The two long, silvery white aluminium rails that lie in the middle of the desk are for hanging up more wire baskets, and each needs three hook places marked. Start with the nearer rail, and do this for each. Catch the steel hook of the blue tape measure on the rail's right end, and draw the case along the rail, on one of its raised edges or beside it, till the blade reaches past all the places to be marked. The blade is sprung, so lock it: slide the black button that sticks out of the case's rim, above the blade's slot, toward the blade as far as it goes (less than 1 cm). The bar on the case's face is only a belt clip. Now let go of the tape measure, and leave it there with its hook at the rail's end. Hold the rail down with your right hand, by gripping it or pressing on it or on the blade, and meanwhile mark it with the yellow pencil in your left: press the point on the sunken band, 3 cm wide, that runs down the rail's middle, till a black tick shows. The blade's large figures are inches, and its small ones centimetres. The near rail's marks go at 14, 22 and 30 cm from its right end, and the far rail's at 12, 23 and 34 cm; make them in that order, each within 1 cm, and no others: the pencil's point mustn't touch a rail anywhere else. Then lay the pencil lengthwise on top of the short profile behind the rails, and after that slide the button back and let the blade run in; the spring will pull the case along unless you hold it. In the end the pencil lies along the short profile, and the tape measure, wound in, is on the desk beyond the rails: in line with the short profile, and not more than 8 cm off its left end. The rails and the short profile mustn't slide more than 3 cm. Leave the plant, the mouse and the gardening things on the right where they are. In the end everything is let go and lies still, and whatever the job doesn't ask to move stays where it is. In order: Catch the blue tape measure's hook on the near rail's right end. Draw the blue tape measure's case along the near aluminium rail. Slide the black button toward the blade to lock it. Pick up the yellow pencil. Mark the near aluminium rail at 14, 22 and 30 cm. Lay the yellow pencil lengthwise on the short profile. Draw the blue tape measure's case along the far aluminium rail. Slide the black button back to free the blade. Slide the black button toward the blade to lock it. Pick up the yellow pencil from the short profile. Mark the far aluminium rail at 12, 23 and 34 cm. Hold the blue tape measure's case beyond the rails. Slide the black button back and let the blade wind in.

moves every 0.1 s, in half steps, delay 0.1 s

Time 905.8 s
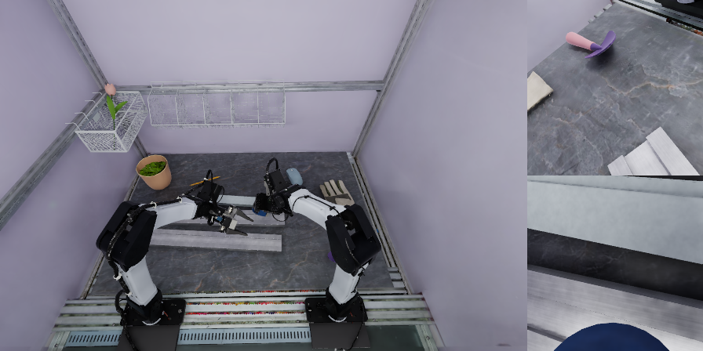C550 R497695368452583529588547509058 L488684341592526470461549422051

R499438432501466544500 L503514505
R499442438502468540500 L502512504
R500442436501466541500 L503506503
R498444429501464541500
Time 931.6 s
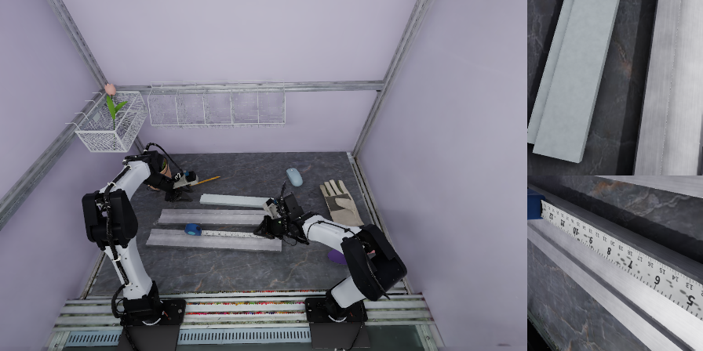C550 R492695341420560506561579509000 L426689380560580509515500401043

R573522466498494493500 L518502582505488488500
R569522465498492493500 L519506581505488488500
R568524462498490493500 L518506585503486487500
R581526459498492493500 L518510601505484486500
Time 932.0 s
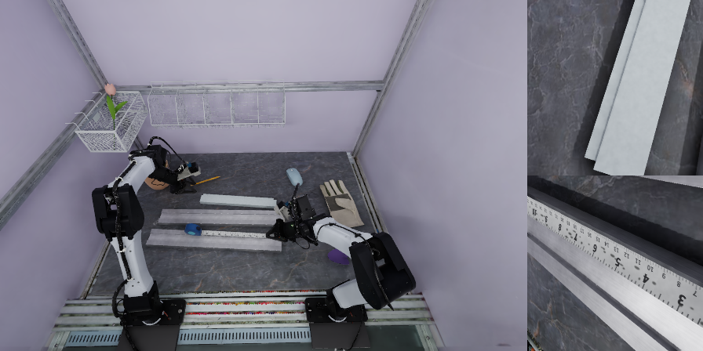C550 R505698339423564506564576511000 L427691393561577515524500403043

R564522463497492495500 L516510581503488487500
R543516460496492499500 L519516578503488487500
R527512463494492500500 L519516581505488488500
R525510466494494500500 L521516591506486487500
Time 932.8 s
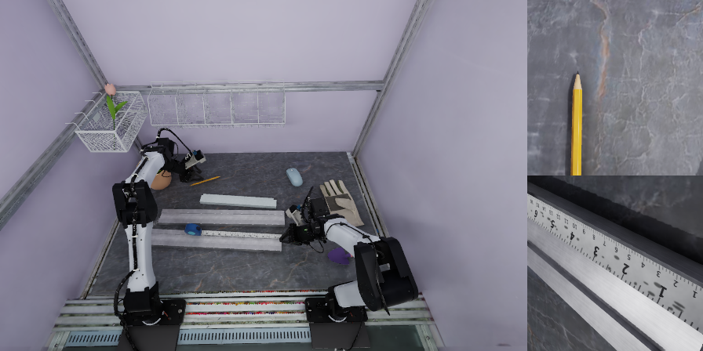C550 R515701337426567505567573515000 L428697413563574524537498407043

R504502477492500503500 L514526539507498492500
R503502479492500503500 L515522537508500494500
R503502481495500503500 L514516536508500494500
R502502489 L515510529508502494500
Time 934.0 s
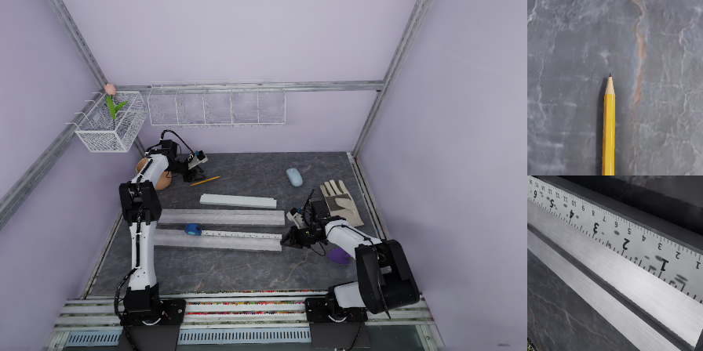C550 R516701334425566503566574513000 L429703418563573527540499408043

L512516511504504495500
L513516509504504495500
L511512509
L508506507
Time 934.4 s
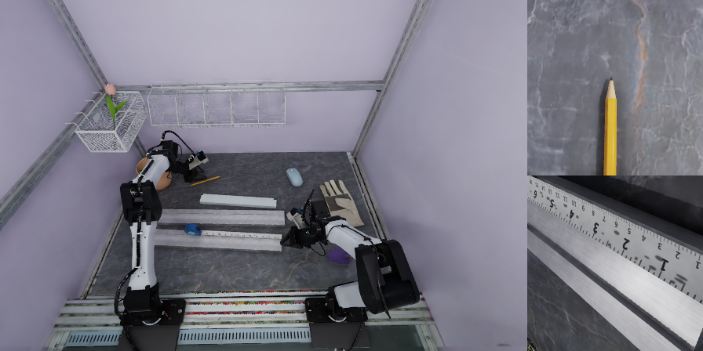C550 R516701334425566503566574513000 L430705419564572527539499408043

L505500504
L500496503
L500494503
L499496502
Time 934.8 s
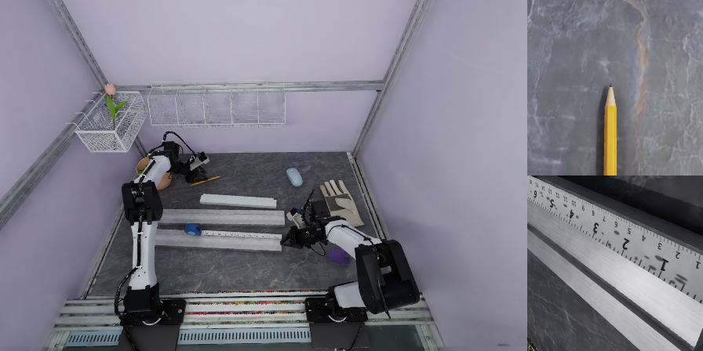C550 R516701334425566503566574513000 L431705419565571527539499408043

L499496502
hold
hold
L499496502
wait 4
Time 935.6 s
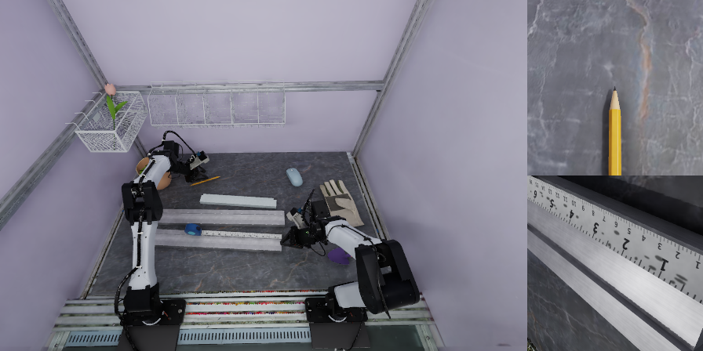C550 R516701334425566503566574513000 L431705420565571527539500408043

L500502497
L498514499
L497526500
L499544502
L497562503
L497564500
L498558499
L498544499
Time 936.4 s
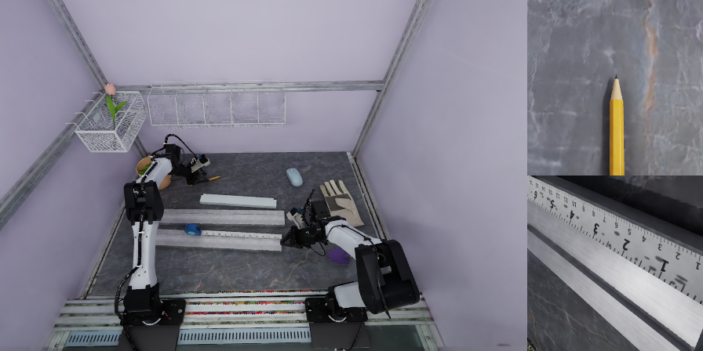C550 R516701334425566503566574513000 L431712420565571527538499408043

L497534500
L497532500
L498534499
L498532496
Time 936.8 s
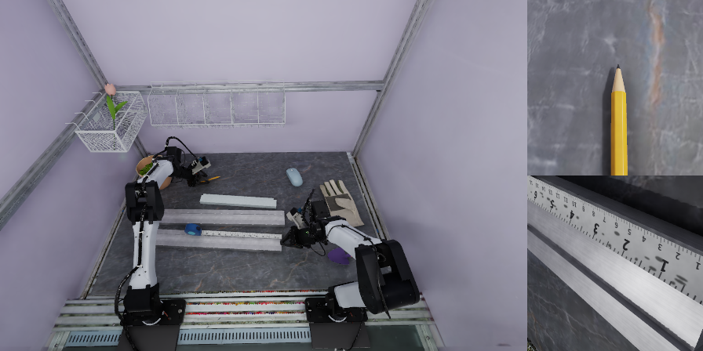C550 R516701334425566503566574513000 L431714421565571528538501408043

L498528496
L500524494
L498524493
L498524493
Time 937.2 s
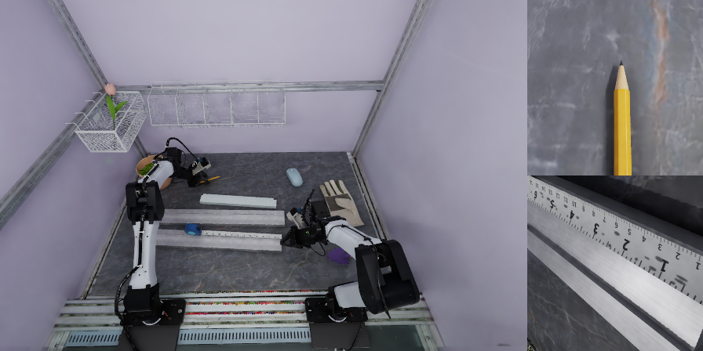C550 R516701334425566503566574513000 L431715421565570528538501408043

L498524490
L498522490493498502500
L495522490493498505500
L492522491492496506460
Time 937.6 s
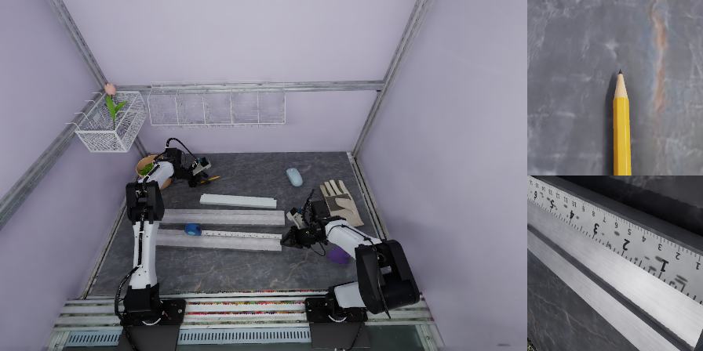C550 R516701334425566503566574513000 L431715421567568529538502407043

L492522491492496506460
L492522491492496506479
L495520485490498505494
L495520485489498504495
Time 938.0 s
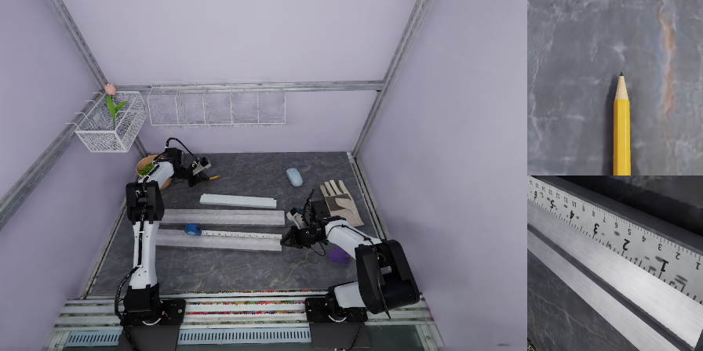C550 R516701334425566503566574513000 L431715422567568530537504407006

L495520485489498504495
L495502490493498505495
L495484496496498505495
L495444506506498505495
L495404514513498506495
L496388520516498506495
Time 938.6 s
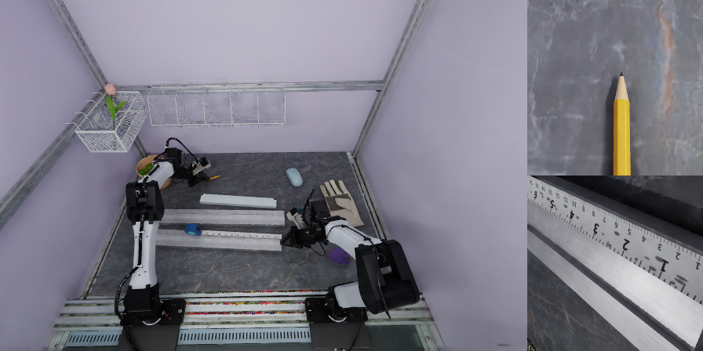C550 R516701334425566503566574513000 L431715422567568530538504407006

L497374524522498506495
L502378525526500501495
L506382527527502497495
L509386529528502495495
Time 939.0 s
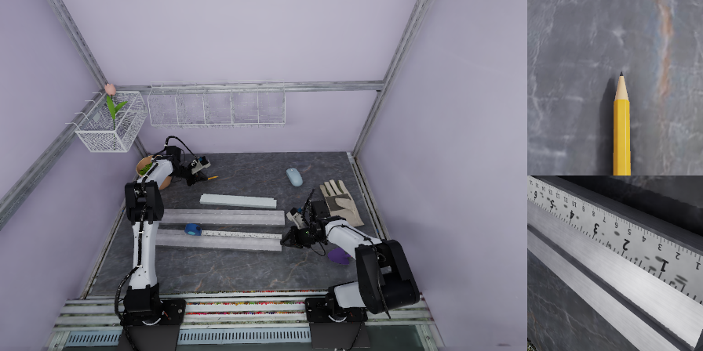C550 R516701334425566503566574513000 L429713421563572529539502408006

L510392528527502494495
L509392529527502494495
L509392529527502494495
L510396528525502496495
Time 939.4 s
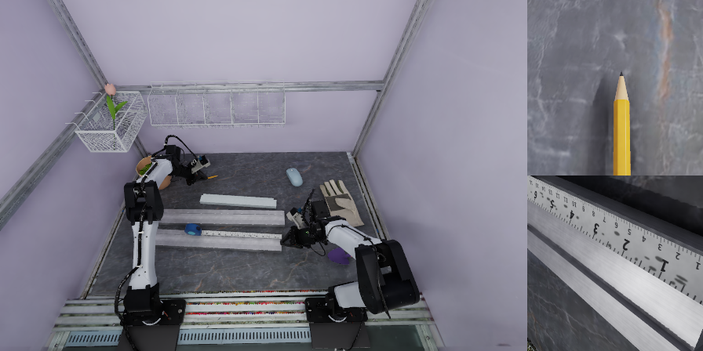C550 R516701334425566503566574513000 L429711422563572530539504408006

L508416521521502494495
L509450511512502495495
L507490504504502495495
L506516500
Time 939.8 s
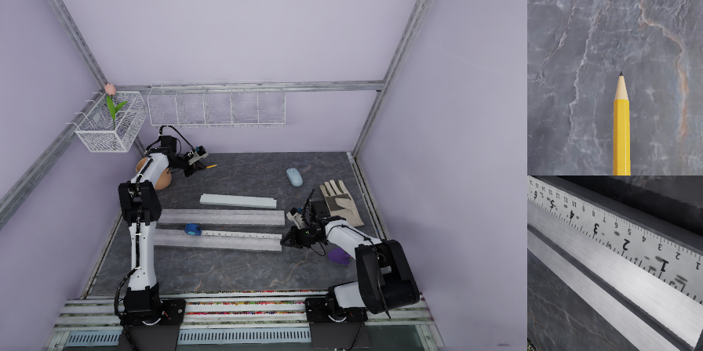C550 R516701334425566503566574513000 L430696425564567538539514409006

L501522498
L500522500
L498522499
L498522499
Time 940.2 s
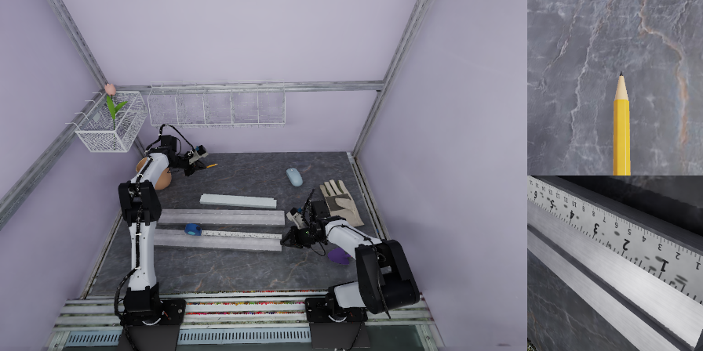C550 R516701334425566503566574513000 L430696425564567538539514409006

L498522499
L498522499
L498520499
L500516497
L498508499
hold
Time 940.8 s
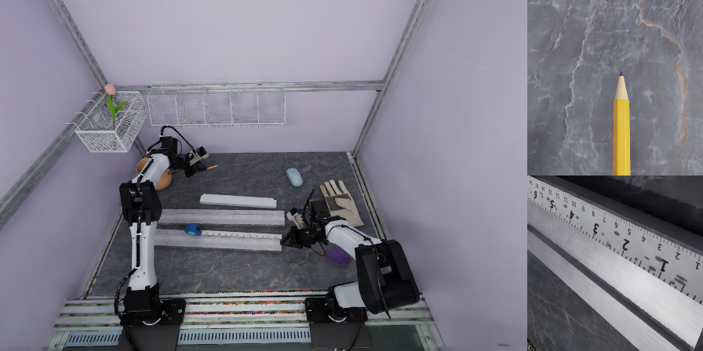C550 R516701334425566503566574513000 L430699425564567537539513409006

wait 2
L506498484497500503495
L512494471498500506495
L524484446496500510495
L531448434502500515495
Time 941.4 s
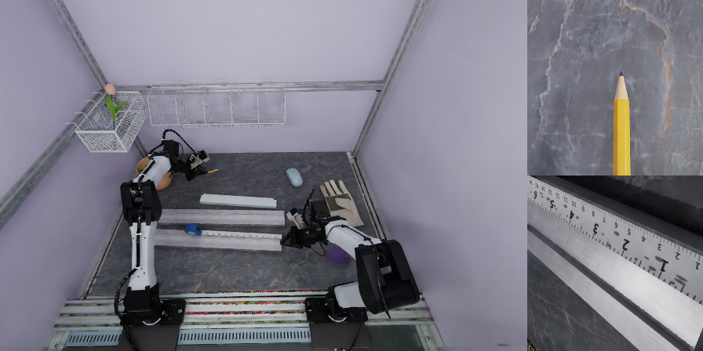C550 R516701334425566503566574513000 L432705421565569532538507408006

L532414440513500519495
R497504500 L529402446517500520495
R494510500 L526416443514498520495
R492514501 L523440435507496522495
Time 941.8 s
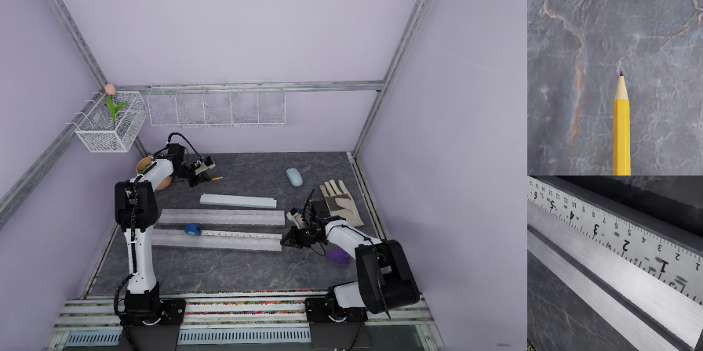C550 R516701334425566504566574514000 L439698407560574529535508407006

R493514499 L511460454505494518495
R489522498 L513462452505494518495
R486530498 L512460447507494519495
R481538497 L518456431504496522495
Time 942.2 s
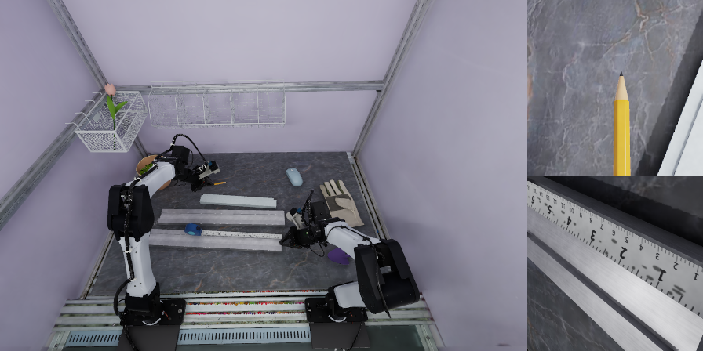C550 R515703334425566504565574515000 L443697398556579527534508406006

R484528500 L514452451507496517495
R488522505 L514452454507496517495
R492520506 L512464441503494518495
R492524503 L515470423500494521495
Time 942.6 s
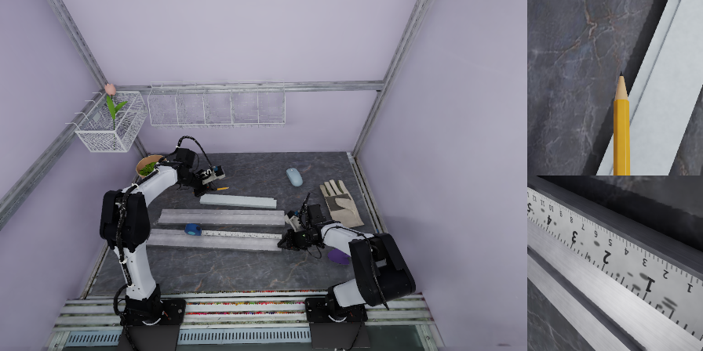C550 R514707335425566504566574514000 L448693388550583526532510406006

R494522498 L512468438503496518495
R494518500 L510466440503494518495
R494518500 L509472439503492518495
R496520499 L511478421500492521495
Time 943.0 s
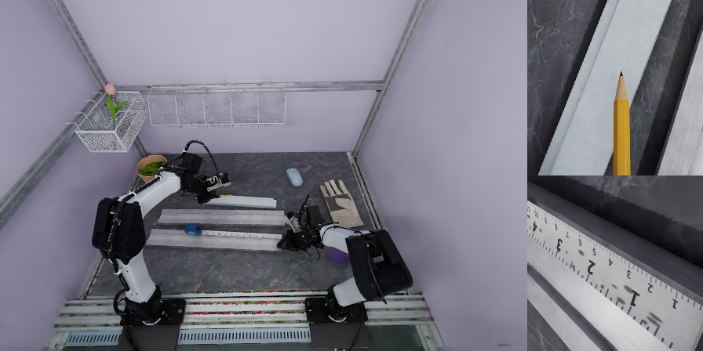C550 R513709335425566505566574514000 L453691378544586524530511405006

R495518496 L509478439500494518495
R497516497 L508476440501494517495
R497518495 L505480437501492520495
R498522493494502498500 L509484420499492523495
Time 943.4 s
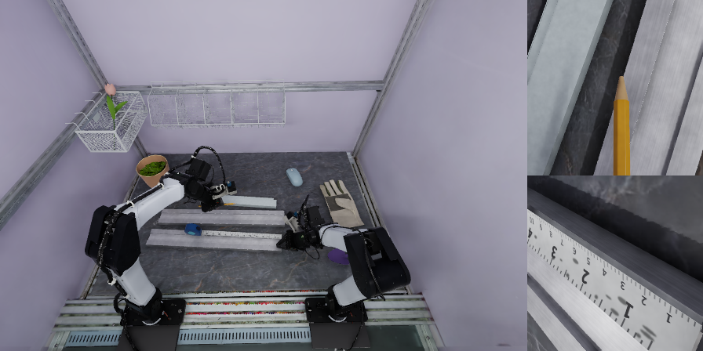C550 R513710335424565505565575515000 L458691369539589522528511405006

R499522492493502496500 L507480437501494517495
R501522490493502496500 L503480439501492517495
R502522489491500495500 L500486436501490520495
R502522489491500495500 L504490423500490521495
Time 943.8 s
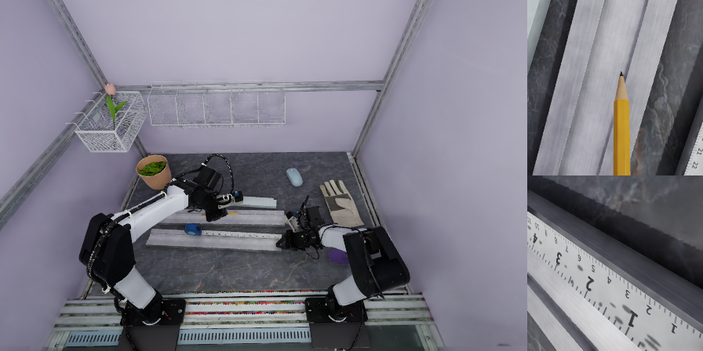C550 R512710336423564506564576516000 L463690357532593519527511404006

R502522489490500494500 L503488439501492517495
R505522488490502494500 L501488442503490518495
R505520488491502492500 L498492445503490518495
R506520487491502492500 L496496441503490518495
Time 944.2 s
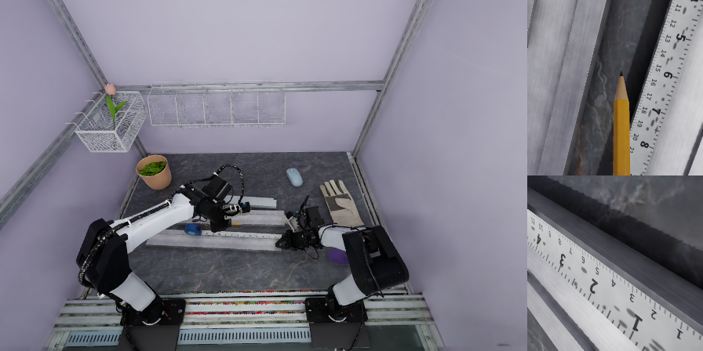C550 R512710336422563506563576516000 L468691347526595517525511404006

R505520488491502492500 L498494445502492515495
R505520488491502492500 L489498464505490512495
R506520487491500492500 L486502477506490511495
R506520490494500492500 L483506483508492509495
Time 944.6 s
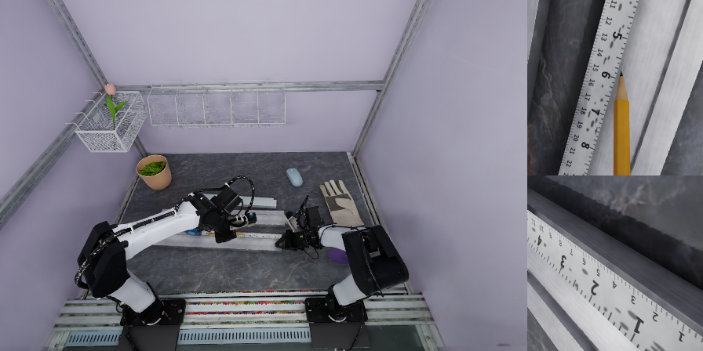C550 R511710336422562505562577516000 L471694337519597515524510404006

R509520489494500492500 L488502489509492508495
R509520489494502492500 L490498496509494505495
R509520489494502492500 L492494501510494504495
R509520489494502492500 L490496505510496504495
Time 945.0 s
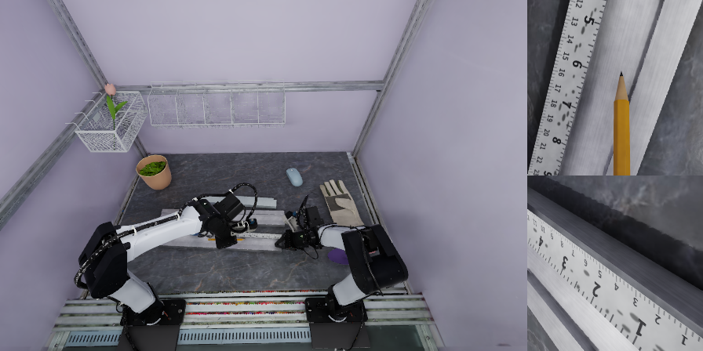C550 R511710336422562505562577515000 L470696335517598514525510404006

R509520489494502492500 L490500505509496502495
R509520489494502492500 L489502506509496502495
R509520489494502492500 L489500506509496502495
R509520489494502492500 L491496508509496502495
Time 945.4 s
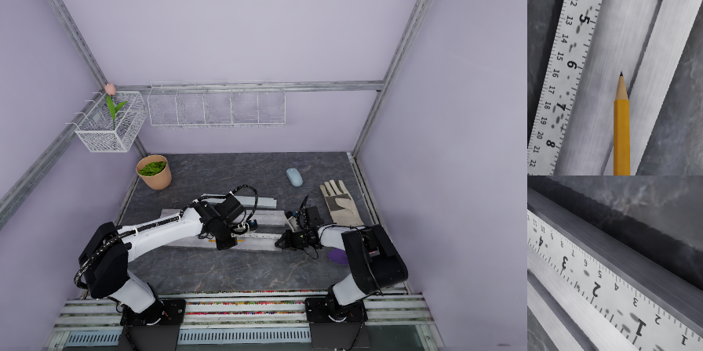C550 R511710336422562505562577515000 L470697334516598514526510404006

R509520489494502492500 L492492509509498502495
R509520489495502490500 L491490508509498502495
R509520489495502490500 L491490508509498502495
R509520489494502492500 L489492506509498502495
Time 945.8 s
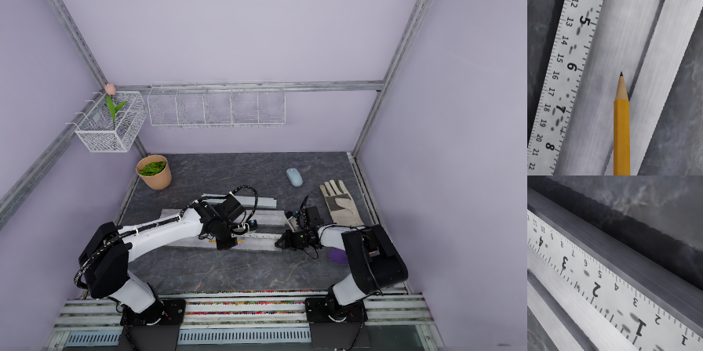C550 R511710336422562505562577515000 L470698335516597515526510404006

R509520489494502492500 L489490506509498502495
R509520489494502492500 L493488505507498501495
R509520489494502492500 L499488504
R509520489494502492500 L500492503
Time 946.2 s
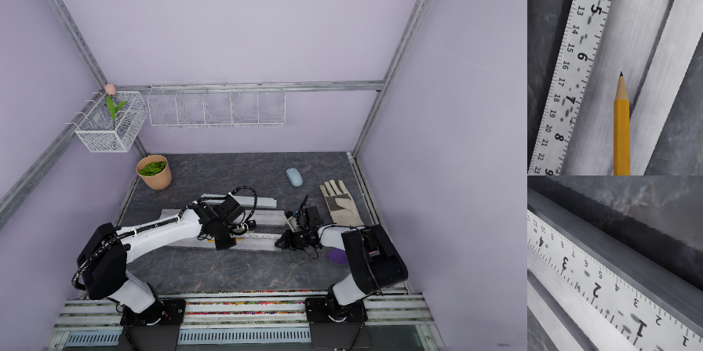C550 R511710336422562505562577515000 L469697335515597518527514405006

R509520489494502492500
R509520489495502490500
R509520489494502492500
R509520489495502490500 L504508501
R511520488494502492500 L507518501
R511520488494502492500 L510534501
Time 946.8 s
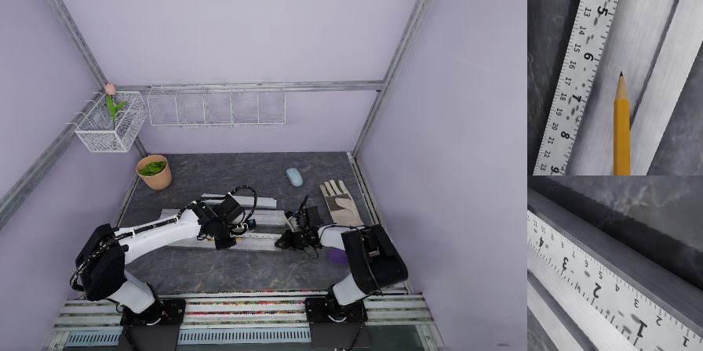C550 R511710336422562505562577515000 L469697335515597519527515405006

R511520488495502490500 L510550501
R511520488495502490500 L507558501
R511520488494502492500 L506562502
R511520488494502492500 L503552503
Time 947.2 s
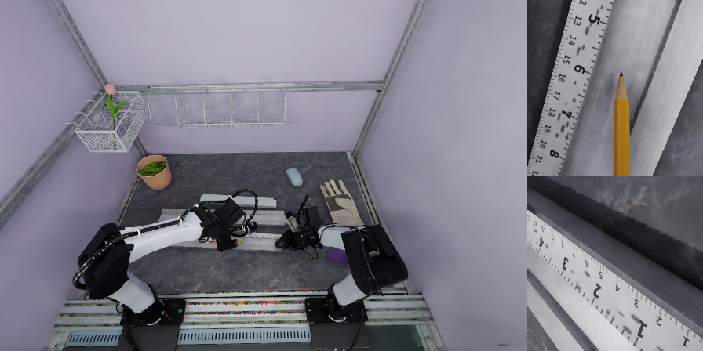C550 R511710336422562505562577515000 L470703335516597519527515405006

R511520488494502492500 L503542503
R511520488495502490500 L502534501
R511520488494502492500 L497532497496500505495
R512520489494502492500 L494532495493500508495
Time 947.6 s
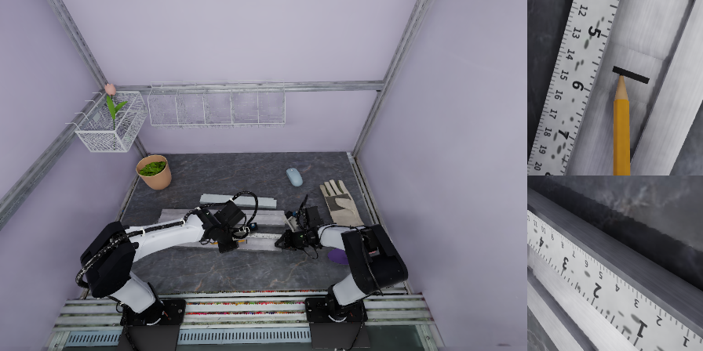C550 R511710336422562505562577515000 L471704336518596522528516405006

R511520488494502492500 L492532493493500508495
R511520488494502492500 L492530493493500508495
R511520488495502490500 L492530493493500508494
R511520488495502490500 L495496496500502500495
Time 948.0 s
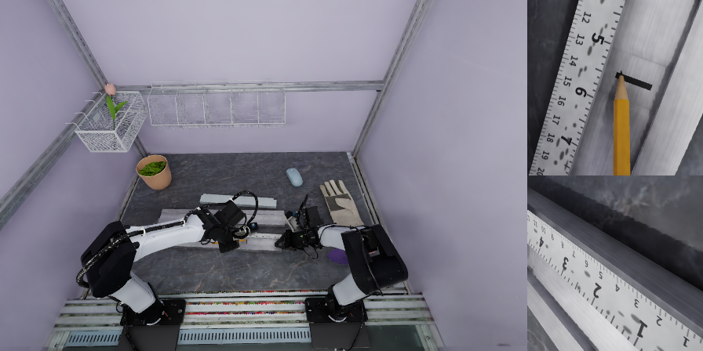C550 R511710336422562505562577515000 L472704337519596522528517405006

R511520488494502492500 L498462499507502492495
R511520488494502492500 L492422501513502485495
R511520488494502492500 L485384502520502477495
R511520488494502492500 L459390504515502483495
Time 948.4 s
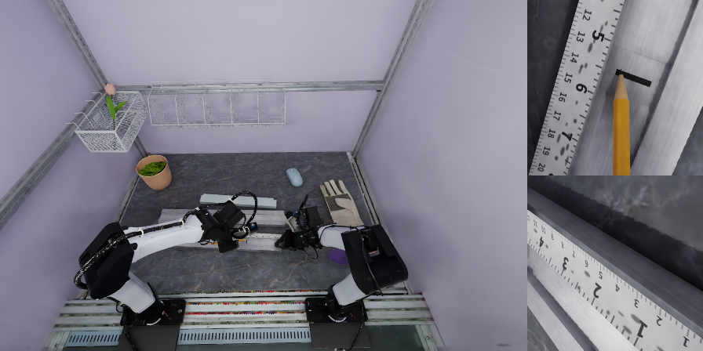C550 R511710336422562505562577515000 L471702336520595524528518406006

R511520488494502492500 L435420504503502497494
R511520488494500492500 L416458501491502511494
R511520488495500490500 L440474495489504509494
R511520488494502492500 L457480494493508505495
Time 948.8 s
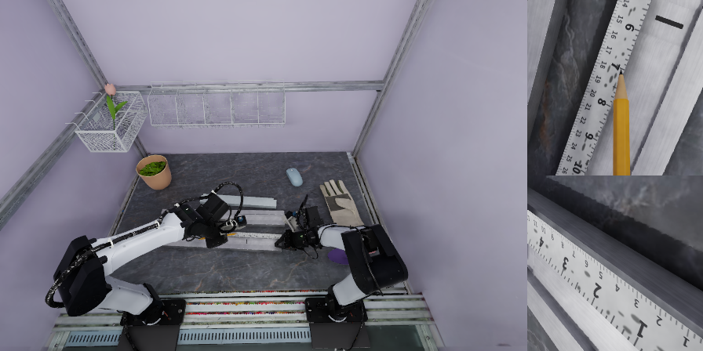C550 R511710336422562505562577515000 L460694337518595524530518406006

R511520488494502492500 L469484496496508502495
R512520489495502490500 L469488502497506500495
R511520488495502490500 L470492500497506500495
R511520488494502492500 L474496496498506499495
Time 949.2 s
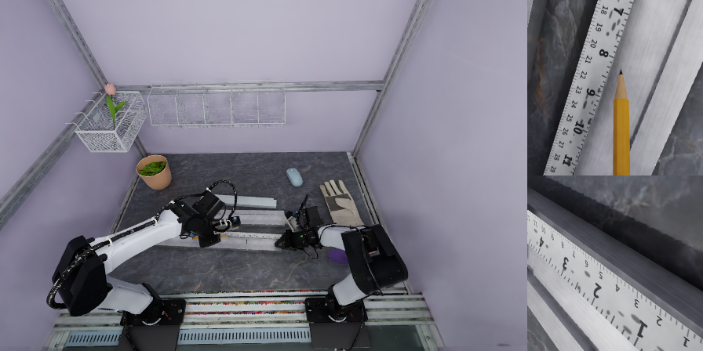C550 R511710336422562505562577515000 L455695337515597520529515405006

R511520488494502492500 L478496494498506499495
R511520488494502492500 L486492495
R511520488495502490500 L494488500501504496495
R511520488495502490500 L497492500502504494495
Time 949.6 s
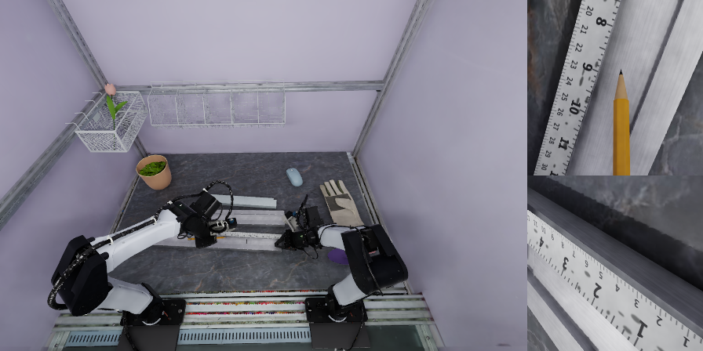C550 R511710336422562505562577515000 L452697337512598518527514405006

R511520488494502492500 L500496500502504494495
R512520489494502492500 L500502500502502494495
R511520488495502490500 L503494505504502493495
R511520488495502490500 L506488508505502491495
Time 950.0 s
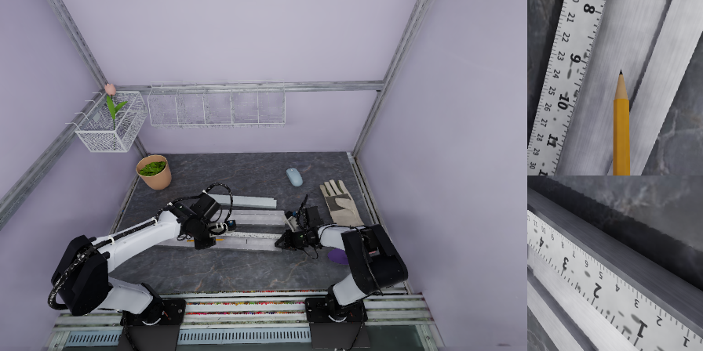C550 R511710336422562505562577515000 L451699335511598517527513405006

R511520488494502492500 L508484509505502491495
R511520488494502492500 L506484508505502491495
R512520489495502490500 L505484507504502493494
R511520488495502490500 L505486507504502493495
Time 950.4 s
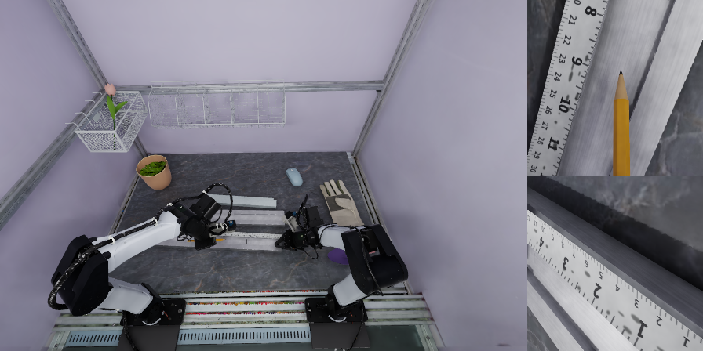C550 R511710336422562505562577515000 L451699336512598517527513405006

R512520489495502490500 L506486505504502493495
R512520489494502492500 L506486505504502493495
R511520488494502492500 L505486504504502495494
R511520488495502490500 L503490503
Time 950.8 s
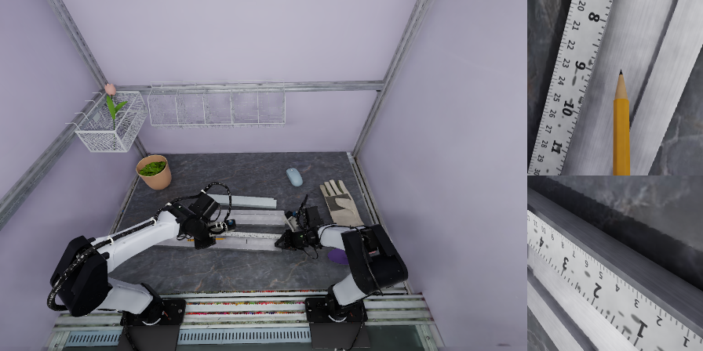C550 R511710336422562505562577515000 L451698336515597518526514404006

R512520489495502490500 L502494501
R511520488494502492500
R511520488494502492500
R511520488495502490500
R511520488495502490500 L500506500
R511520488494502492500 L500512500
R512520489494502492500 L500528500
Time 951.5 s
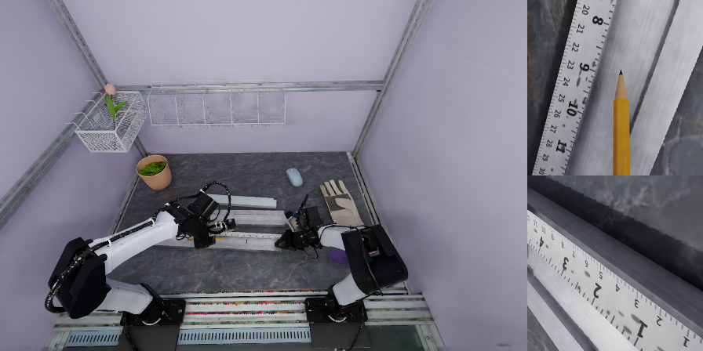C550 R511710336422562505562577515000 L451698337515597519526514405006

R512520489495502490500 L497542497
R511520488495500490500 L495550496
R511520488495502490500 L498552499
R512520489495502490500 L500546503
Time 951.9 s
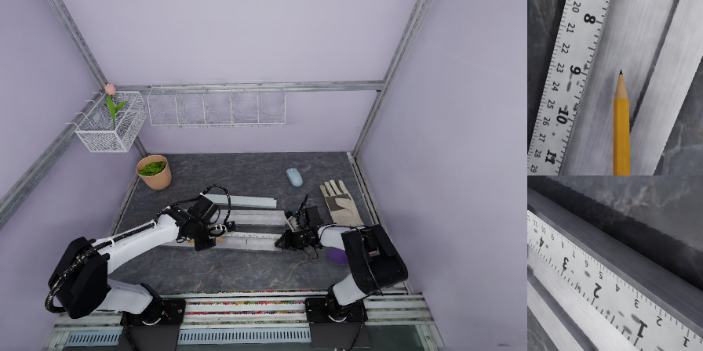C550 R511710336422562505562577515000 L451703336516597520526515405006

R511520488494502492500 L500540503
R511520488494502492500 L499530502
R511520488494502492500 L495528496
R511520488494502492500 L492526493493498505495
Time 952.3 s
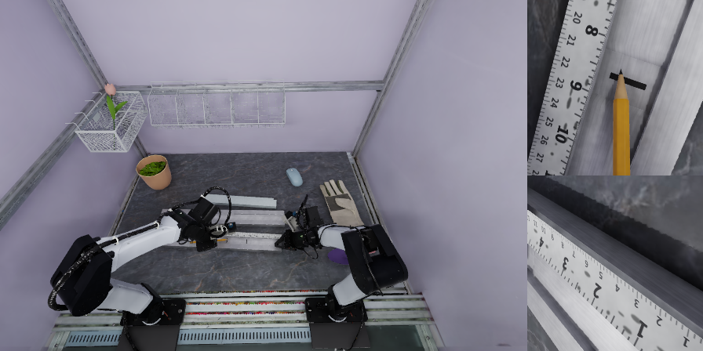C550 R511710336422562505562577515000 L452704337518596521526516405006

R511520488494500492500 L491526492493498505495
R511520488494502492500 L491522492493498505495
R511520488495502490500 L492520493495498503495
R511520488495502490500 L497486497505500497495
